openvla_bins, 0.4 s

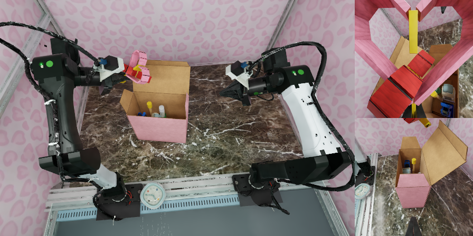R 162 -87 666, -86 13 49, 16 -85 51, 0. L -170 -137 629, 83 -10 55, 20 97 -12, 3. Camera 869, -3 -52 -85

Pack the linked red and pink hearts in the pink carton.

128 128 128 128 128 128 0 128 128 128 128 127 129 0
